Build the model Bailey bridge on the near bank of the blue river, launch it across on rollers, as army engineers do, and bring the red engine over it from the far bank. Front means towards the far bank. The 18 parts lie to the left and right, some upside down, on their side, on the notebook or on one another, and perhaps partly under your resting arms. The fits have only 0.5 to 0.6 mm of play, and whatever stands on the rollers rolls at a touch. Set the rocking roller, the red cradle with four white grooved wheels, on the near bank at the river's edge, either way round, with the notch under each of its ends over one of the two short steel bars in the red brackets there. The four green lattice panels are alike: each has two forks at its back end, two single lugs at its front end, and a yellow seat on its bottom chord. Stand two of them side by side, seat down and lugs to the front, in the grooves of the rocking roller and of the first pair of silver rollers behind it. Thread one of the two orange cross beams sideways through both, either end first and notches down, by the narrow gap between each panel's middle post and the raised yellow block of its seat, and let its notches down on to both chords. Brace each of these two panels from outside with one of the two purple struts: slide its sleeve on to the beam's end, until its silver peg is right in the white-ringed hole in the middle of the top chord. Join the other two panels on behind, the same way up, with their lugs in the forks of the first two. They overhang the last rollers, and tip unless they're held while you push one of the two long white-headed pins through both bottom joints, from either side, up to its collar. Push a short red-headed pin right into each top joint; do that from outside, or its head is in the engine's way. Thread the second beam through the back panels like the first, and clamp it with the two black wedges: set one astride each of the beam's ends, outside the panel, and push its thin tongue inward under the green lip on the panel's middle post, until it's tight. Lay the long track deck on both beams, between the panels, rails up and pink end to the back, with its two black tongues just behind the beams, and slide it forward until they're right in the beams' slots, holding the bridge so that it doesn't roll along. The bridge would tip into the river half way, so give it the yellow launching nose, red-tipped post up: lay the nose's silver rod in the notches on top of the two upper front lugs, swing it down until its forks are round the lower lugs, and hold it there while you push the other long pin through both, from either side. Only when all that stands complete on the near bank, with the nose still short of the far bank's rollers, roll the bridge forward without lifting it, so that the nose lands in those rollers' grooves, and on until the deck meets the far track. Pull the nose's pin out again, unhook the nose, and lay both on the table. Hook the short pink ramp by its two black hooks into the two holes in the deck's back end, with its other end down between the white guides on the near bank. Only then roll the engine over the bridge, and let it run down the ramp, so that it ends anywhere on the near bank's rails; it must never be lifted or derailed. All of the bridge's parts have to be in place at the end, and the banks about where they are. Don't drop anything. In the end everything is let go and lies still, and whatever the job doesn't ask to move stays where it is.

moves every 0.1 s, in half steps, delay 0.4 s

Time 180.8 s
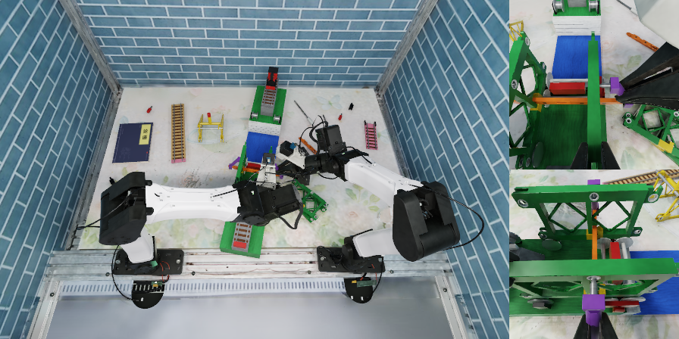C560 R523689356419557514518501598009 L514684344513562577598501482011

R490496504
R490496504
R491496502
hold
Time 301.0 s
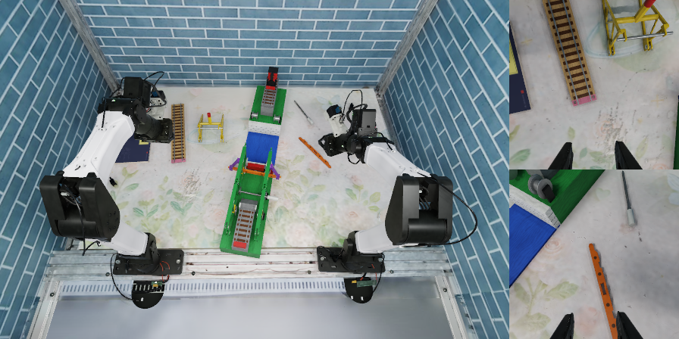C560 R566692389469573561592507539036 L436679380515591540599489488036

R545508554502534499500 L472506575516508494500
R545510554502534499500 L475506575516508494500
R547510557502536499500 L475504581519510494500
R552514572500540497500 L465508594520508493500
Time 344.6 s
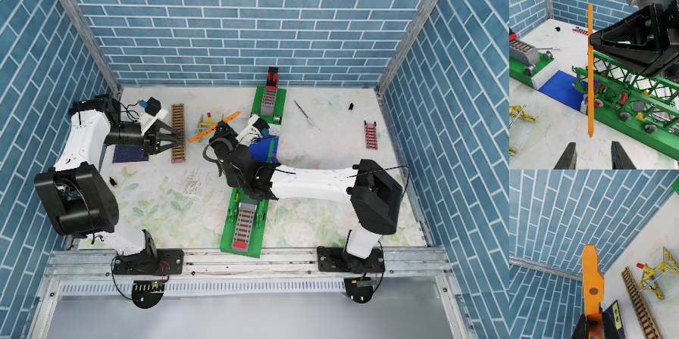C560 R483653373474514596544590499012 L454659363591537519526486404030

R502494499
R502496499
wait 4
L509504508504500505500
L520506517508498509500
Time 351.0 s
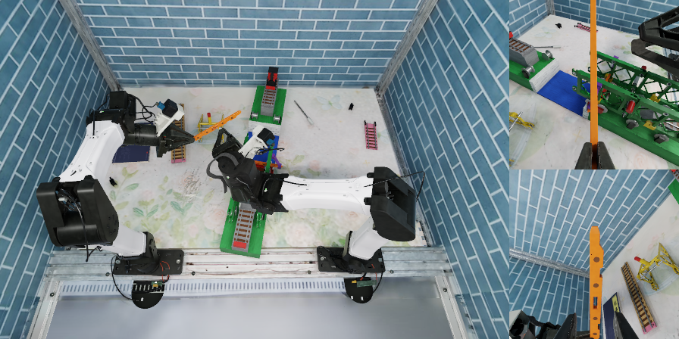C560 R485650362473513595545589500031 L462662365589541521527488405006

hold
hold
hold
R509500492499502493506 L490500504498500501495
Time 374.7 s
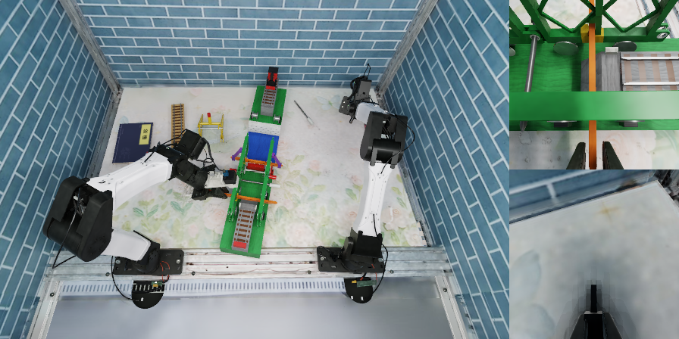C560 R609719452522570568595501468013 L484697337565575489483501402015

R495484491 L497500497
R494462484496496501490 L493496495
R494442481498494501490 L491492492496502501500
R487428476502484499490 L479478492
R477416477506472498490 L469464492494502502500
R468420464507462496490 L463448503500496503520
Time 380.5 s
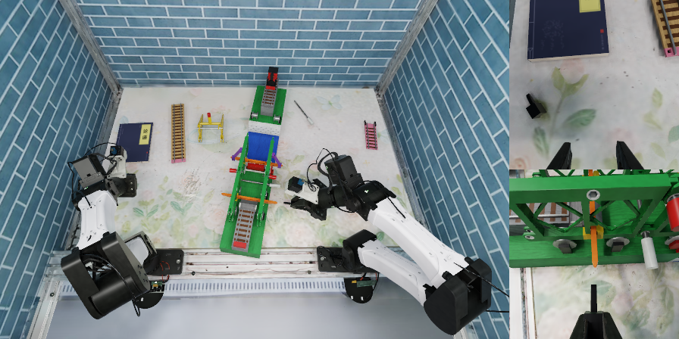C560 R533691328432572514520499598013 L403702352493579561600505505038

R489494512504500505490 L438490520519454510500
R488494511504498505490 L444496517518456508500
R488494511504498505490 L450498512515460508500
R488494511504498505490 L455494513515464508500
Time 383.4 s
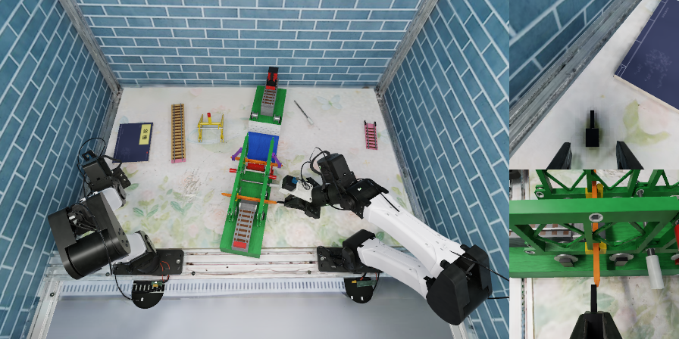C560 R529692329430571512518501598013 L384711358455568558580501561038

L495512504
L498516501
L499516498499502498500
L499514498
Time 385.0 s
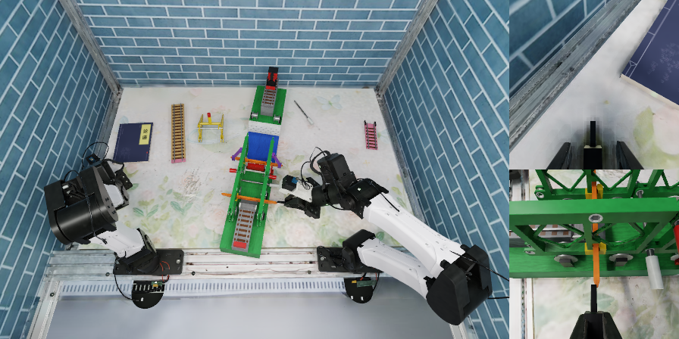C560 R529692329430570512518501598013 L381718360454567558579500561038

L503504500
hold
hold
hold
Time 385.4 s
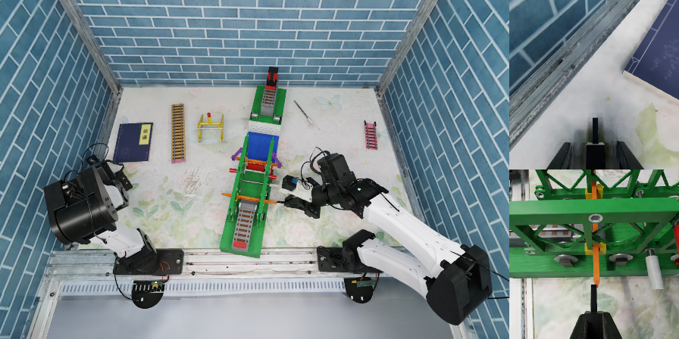C560 R529692329430570512518501598013 L381719360455568558579501561038

hold
L500498500499500498462
L500498500499500498462
L500498500499500498484
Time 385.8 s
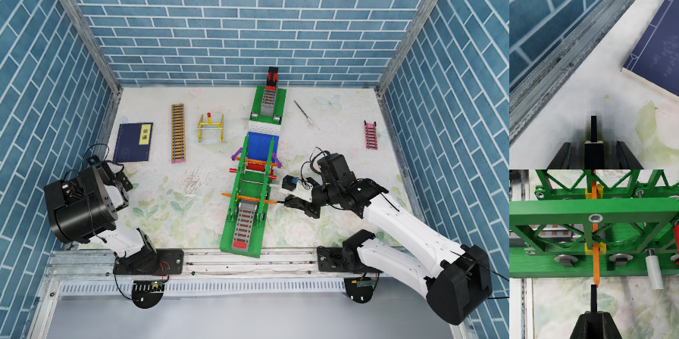C560 R529692329430570512518501598013 L382720360455568558580501560038

L500498500499500498487
L500498500497500500487
L500498500498500501487
hold
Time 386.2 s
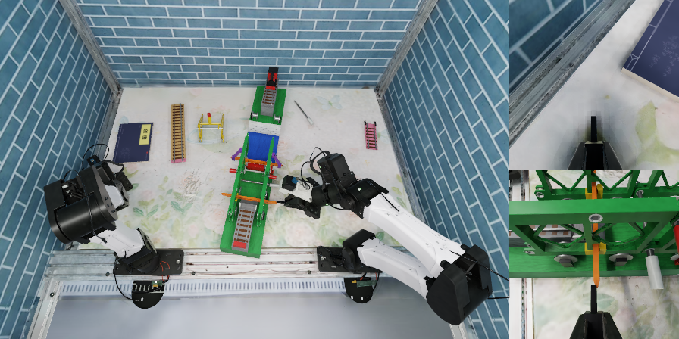C560 R529692329430570512518501598013 L382720360455568558580501560014

hold
hold
hold
L505498496499500498490
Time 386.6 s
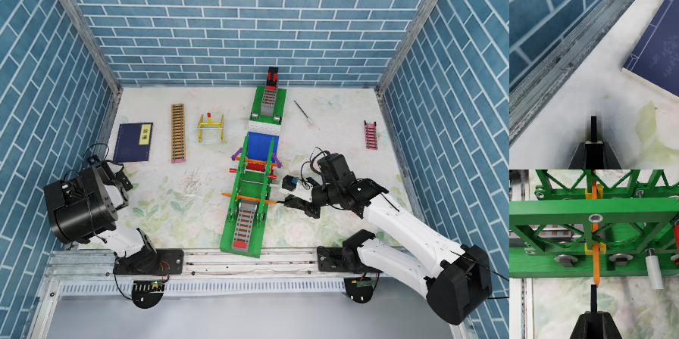C560 R529692329430570512518501598013 L382720360456569558580501560014

L508496491495500497490
L512480487495500497490
L514464488496502498490
L512452492496508498490
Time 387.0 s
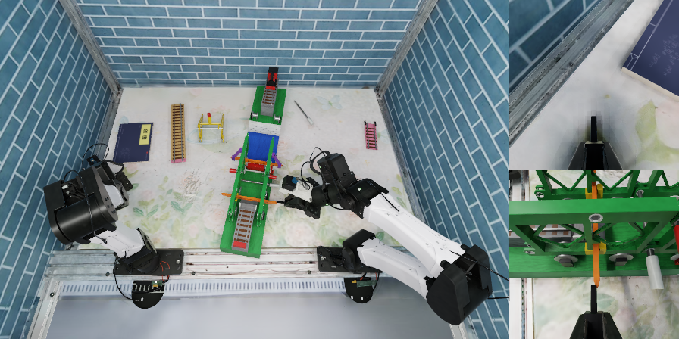C560 R529692329430570512518501598013 L382720359456569558580501560014

L513452494493516498490
L520466493487528498490
L529478491482538497490
L538486488479546497490
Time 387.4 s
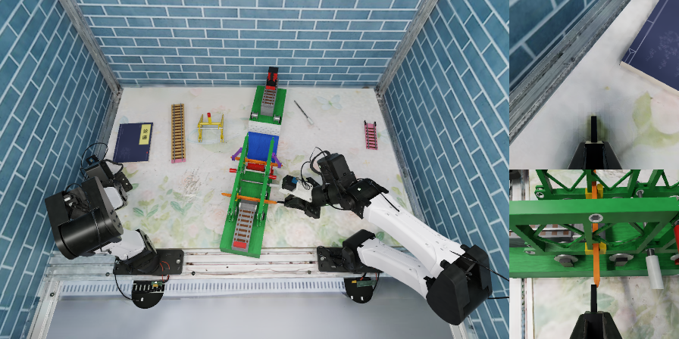C560 R529692329430570512518501598013 L383716357457570556580501560014

L545486490479552497490
L552484492480554496490
L557484492482556497490
L564484492485558498490
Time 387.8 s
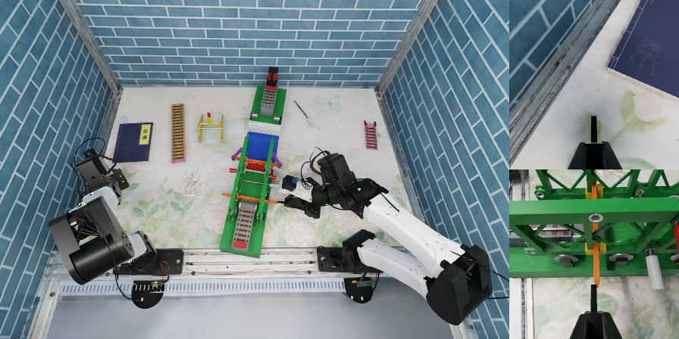C560 R529692329430570512518501598013 L385709357463573558587504550014

L567484492485558498490
L569484490486558496490
L570482492489558496490
L573482489490558495490
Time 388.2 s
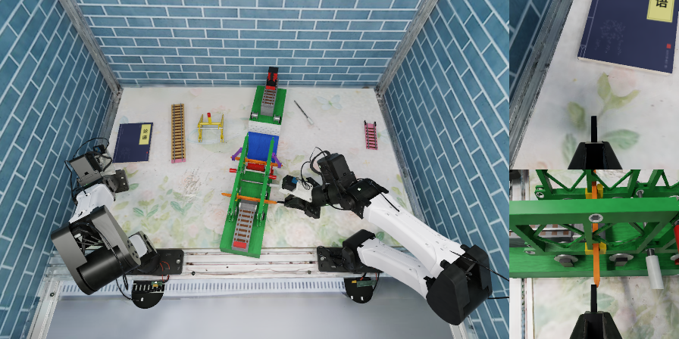C560 R529692329430570512518501598013 L392706355478578558596508526014

L576482489490560495490
L576482489492560494490
L576482489493560495490
L577482488495558494490
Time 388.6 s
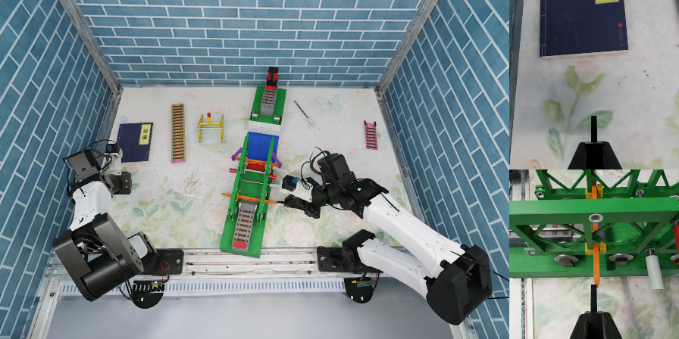C560 R529692329430570512518501598013 L400703353493583556600508500014

L579482487495558494490
L579480487496558493490
L580480486496558490490
L580482486498556489490
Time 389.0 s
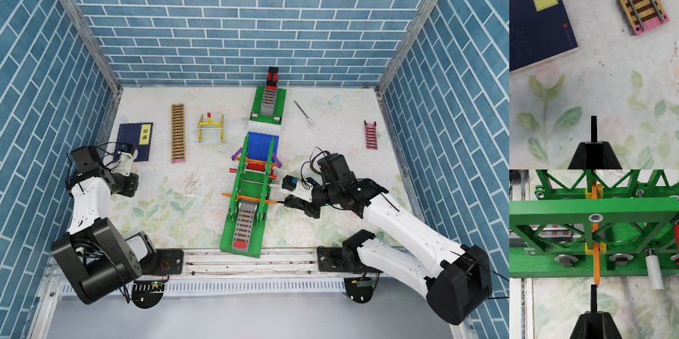C560 R529692329430570512518501598013 L410701351509586551596507472014

L582484484497556487490
L583486483497556487490
L583486483497556484490
L583484483498554483490
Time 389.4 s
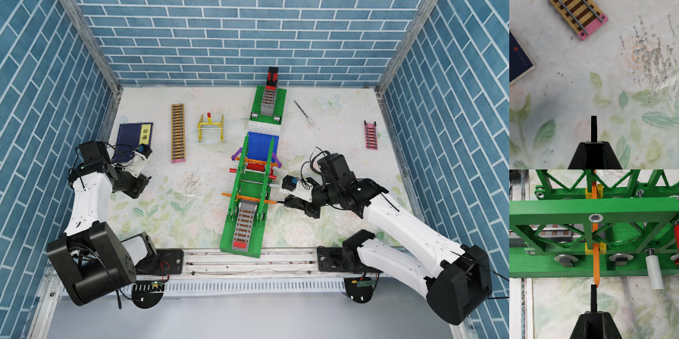C560 R529692329430570512518501598013 L421698350523587544584505446014

L583484483498554483490
L583484483500554482490
L583484483499554480490
L585484482500552479490
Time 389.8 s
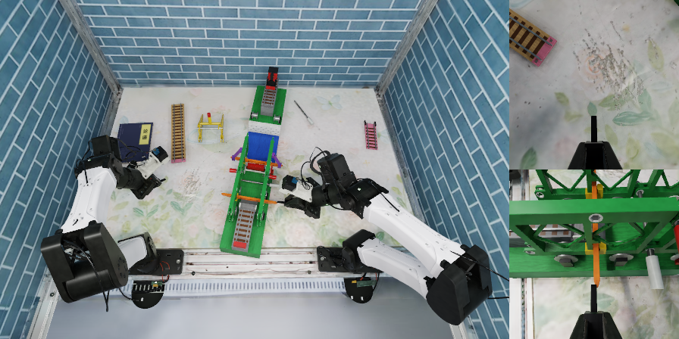C560 R529692329430570512518501598013 L432696347537587534566502425014

L585484482500552476490
L586484480500552476490
L585484482502552475490
L585484482503552473490
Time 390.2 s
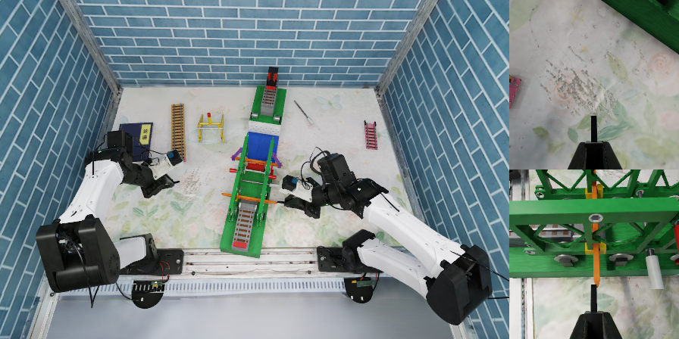C560 R529692329430570512518501598013 L443695346549584522543499409014

L582484484502550472490
L559484488500534476490
L556486488500532476490
L552488486500530476490
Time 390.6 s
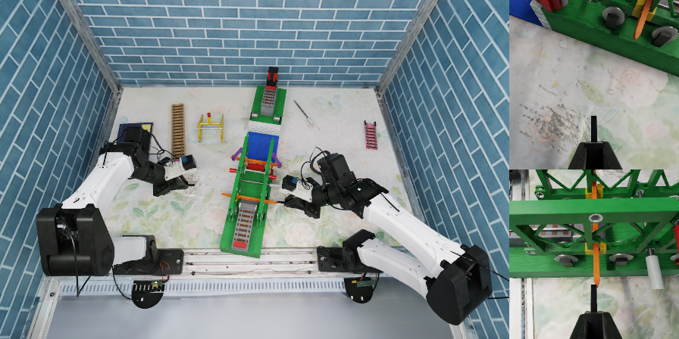C560 R529692329430570512518501598013 L455694343559580509516499401014

L550490488499528477490
L546492489497524481490
L540492491498518483490
L539492493497514484490
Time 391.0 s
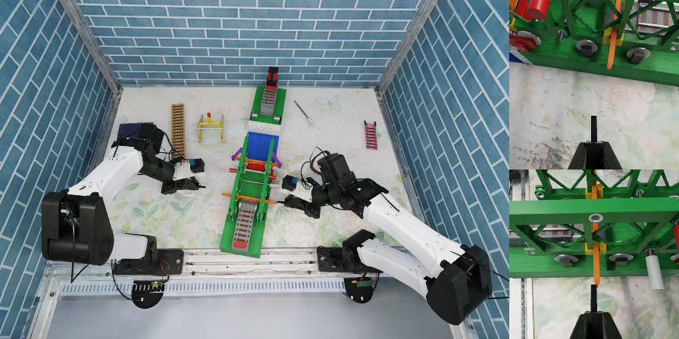C560 R529692329430570512518501598013 L463693342565576498497501400014

L534494494495510486490
L532494494495506488490
L530494495495504491490
L527492495494502490490
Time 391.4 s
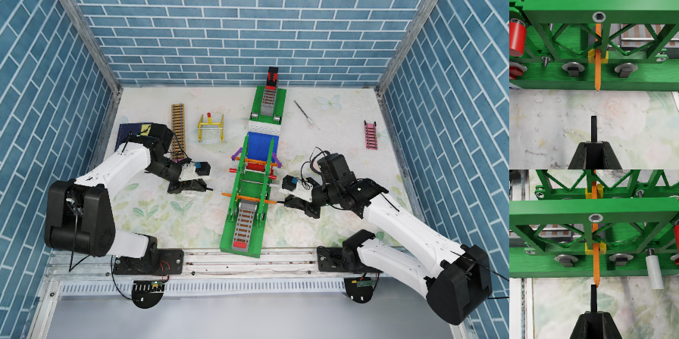C560 R529692329430570512518501598013 L468693341568572491484502401014

L525492492492500491490
L520492493491498492490
L518494493491498492490
L513494494491498492490
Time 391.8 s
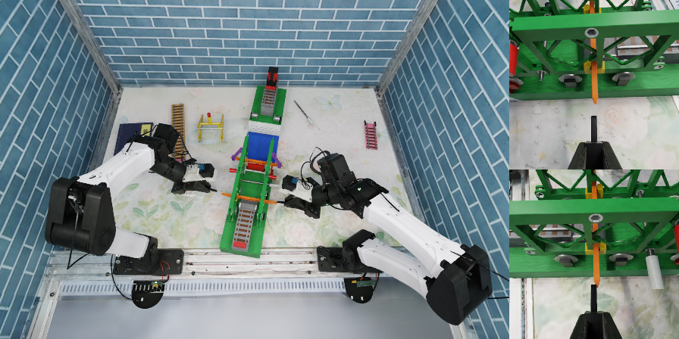C560 R529692329430570512518501598013 L471693340569571488480503402014

L512494492491498492490
L512494492491500492490
L512494492492500491490
L510494494493500492490
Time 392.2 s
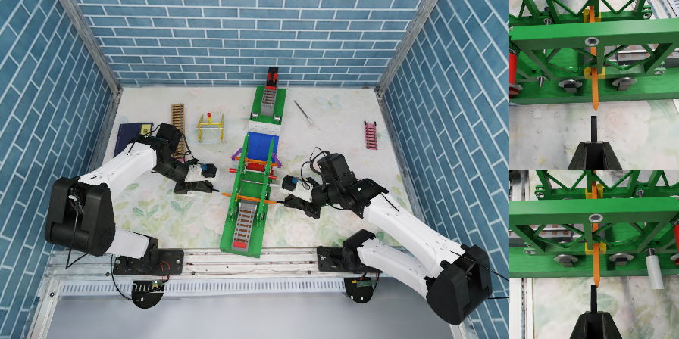C560 R529692329430570512518501598013 L472693340569571488480503402014

L506498495493500495490
L505500496
hold
hold
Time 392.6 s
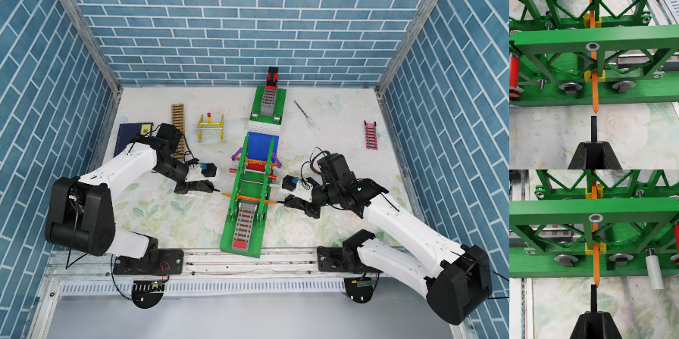C560 R529692329430570512518501598013 L473692340571570488480503402014

hold
hold
R497498503 L500502503501498502490
R495498504503500500490 L504502505
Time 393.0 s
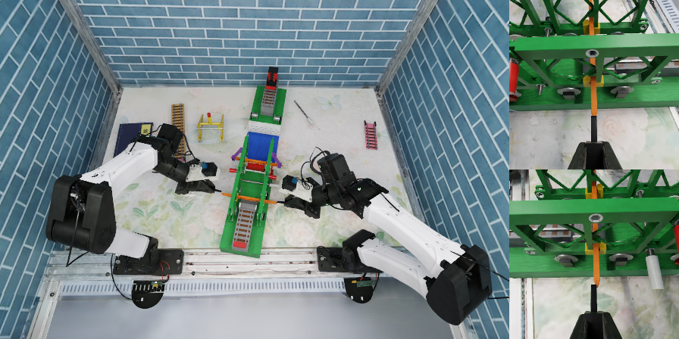C560 R529692329430570512518501598013 L474692339572568486480501402014

R491500508 L508504503503496500490
R487502509504498502490 L511506504
R484504512 L513508502506496500490
R484504512 L511508498
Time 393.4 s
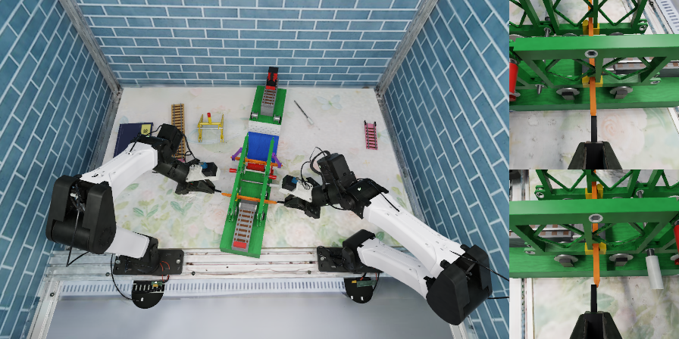C560 R529691329430570512518501598013 L474692339572568486481500402014

R485504510 L510508499
R487504509 L507506502506496500490
R490506506 L504506502
R491508505 L503508500
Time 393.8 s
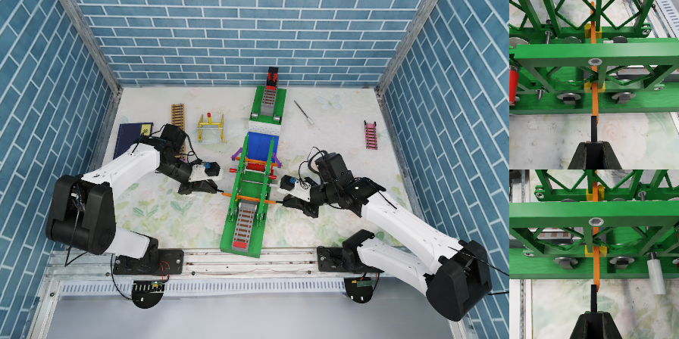C560 R528692330430571511517501599013 L476693339572568486481499402014

R493510504 L501506502
R496512501 L500504500504500502490
R497512500 L498504501
R500512500 L497504500
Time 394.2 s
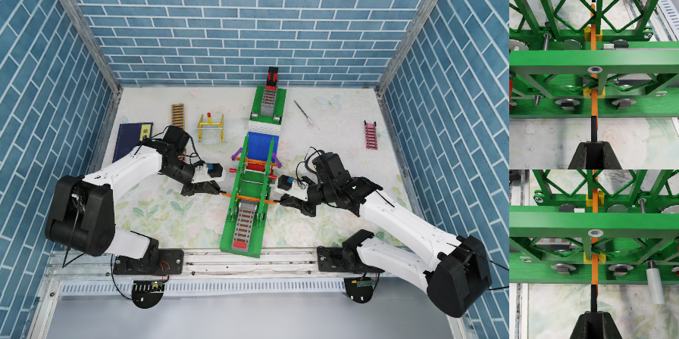C560 R526692330429570512516499599013 L478693338573567486482499402014

R500514500 L497504500
R502514499 L498504501
R502514499 L498504501
R502512499 L496504501
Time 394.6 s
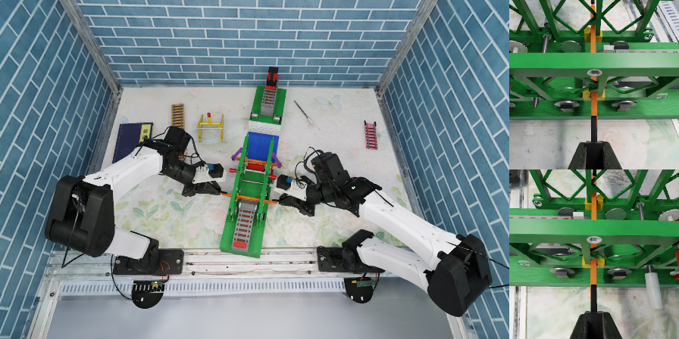C560 R525692331429569513516498599013 L479693338573567486482499402014

R502508499 L496502501
L496502501
L497502503
L497502503
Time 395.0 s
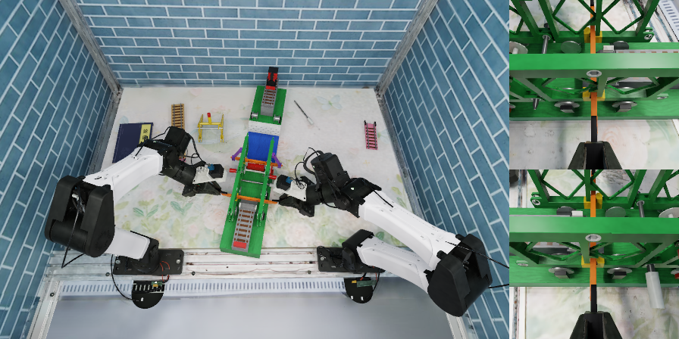C560 R525693331429570513517499599013 L479694338573567486482499402014

hold
hold
hold
R497500500 L501500502
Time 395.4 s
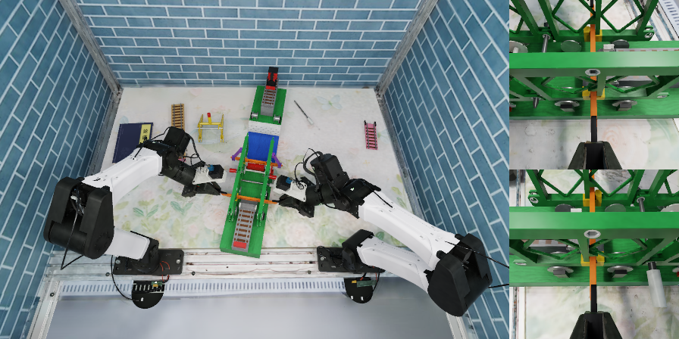C560 R525693331430570513517499598013 L478694338573568487482500402014

R497500503
R496500501 L504502502
R494498502 L506502500
R493496504 L508502501
R493496504500502503490 L510502499
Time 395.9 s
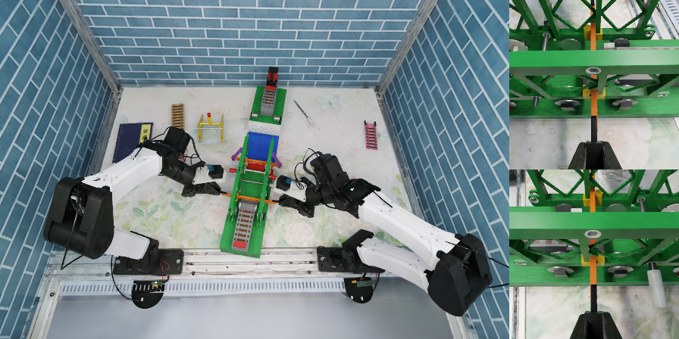C560 R525693331430570513517499599013 L478694338572568487482501402014

R492496507 L510502499
R491496505 L509502498
R493498504 L509502498
R493498504 L509504498
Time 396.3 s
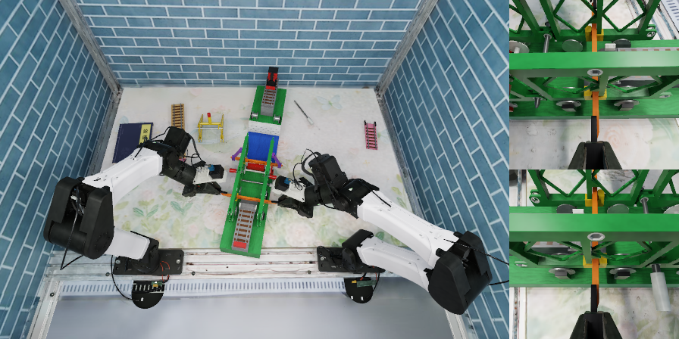C560 R524694330430570512517499599013 L479694339572568488482501402014

R493498504 L509504498
R493498504 L509504498
R491498505 L509504498
R491496505 L509502498
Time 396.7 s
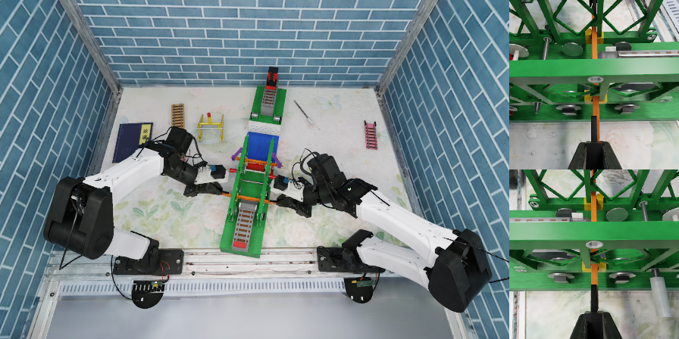C560 R523694331429569513517500599013 L480694339572568488482501402014

R491496505 L509502498
R491496505 L509502498
R492496507 L507504496
R491496505 L507504496
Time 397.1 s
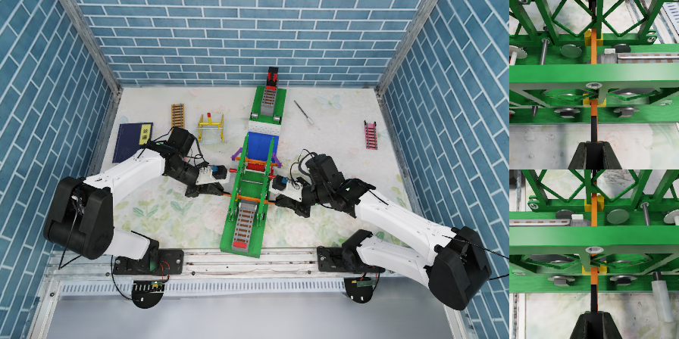C560 R522694331429570512517500599013 L481694338572568487482501402014

R494496505 L505504496
R495496504500500500490 L503502497
R497496503
R497496503
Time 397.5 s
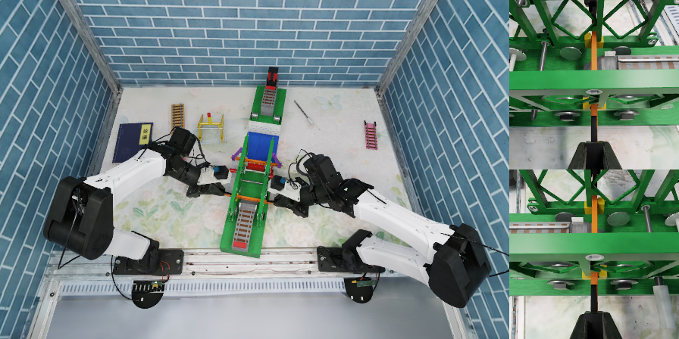C560 R521694331429569512517500599013 L482694338572568487482500402014

R498496501
R498496501
R498496501
hold
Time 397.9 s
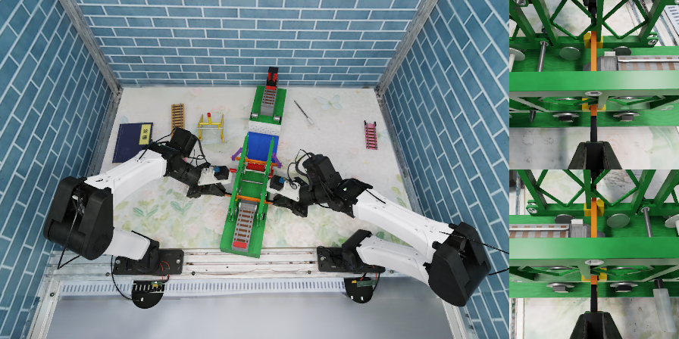C560 R521694331429569513517500599013 L482694338572568487482500402014

hold
hold
hold
hold
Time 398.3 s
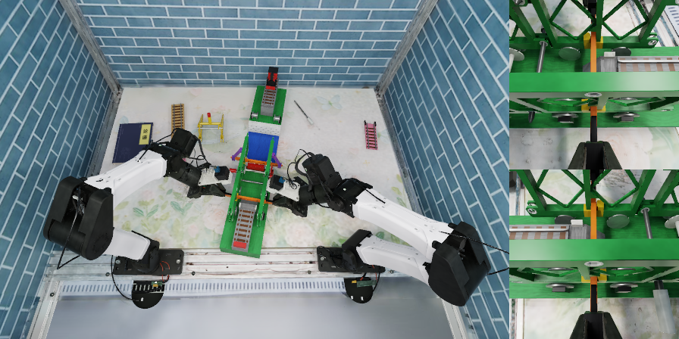C560 R520694331429569513517500599013 L482695338572568487482500402014

R500496503 L501498502
R497496503 L503498503
R493496504 L507500502503500500490
R491498505501502502490 L510498502
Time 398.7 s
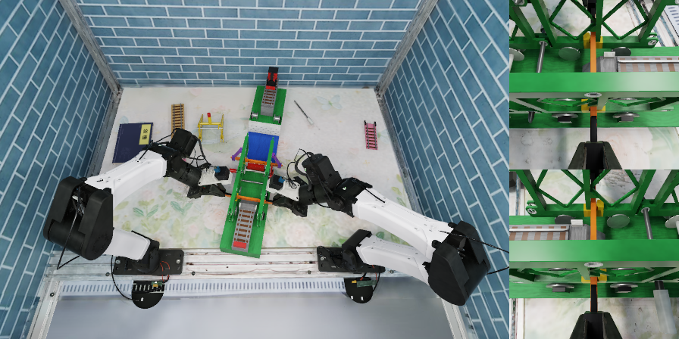C560 R521694331429570512517500599013 L482695337572568487482500402014

R491498505 L510500502
R490496506 L510500502502496499490
R488496508 L508500503
R487496506503504503490 L511500504
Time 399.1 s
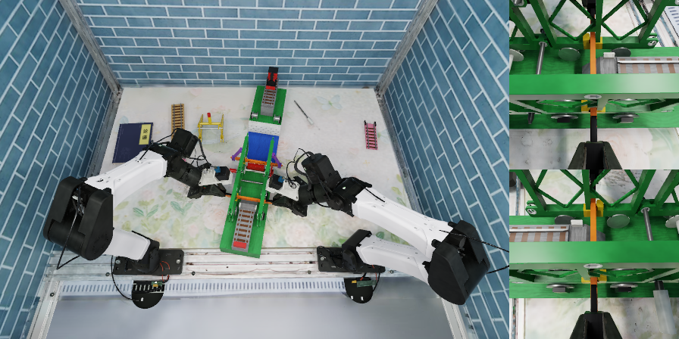C560 R520694331430570512517501599013 L483695337572568487482500402014

R487496506 L511500504
R488498508 L511500504
R491498508 L508500503
R491498508 L505500503
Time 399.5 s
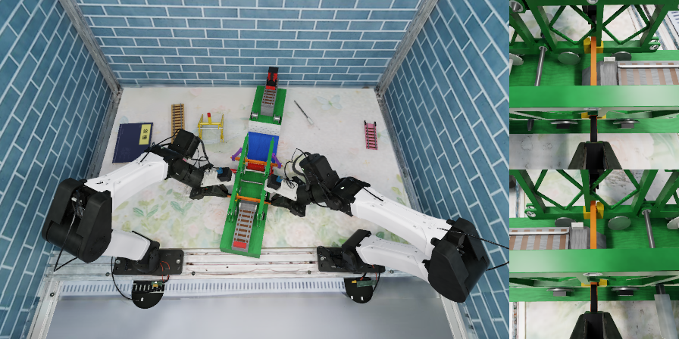C560 R519694331430570512518501598013 L484695337572568488483501402014

R494498505 L503500503
R494498505 L503500503
R497498505
R497498505
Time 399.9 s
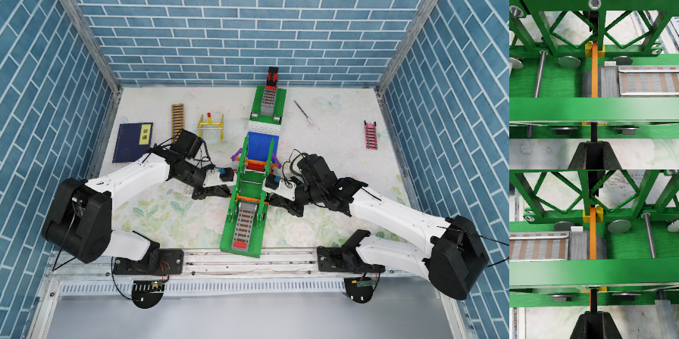C560 R518694331430570513519501598013 L486695337572568488483501401014

R497500505
hold
hold
hold
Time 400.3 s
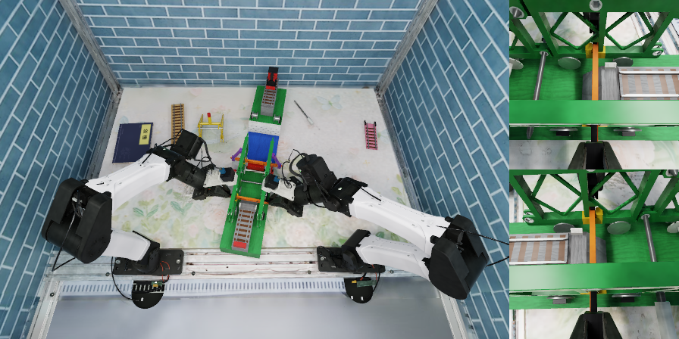C560 R518694331430570513519501598013 L486695337572568488483501401014

hold
hold
hold
hold
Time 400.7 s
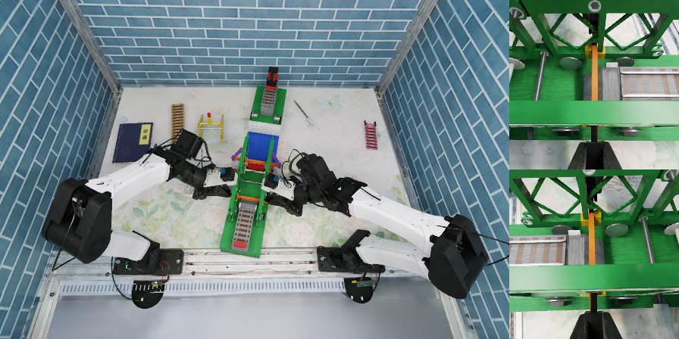C560 R517694332429569514519500598013 L486695337572568489484501401014

hold
hold
hold
R500500497
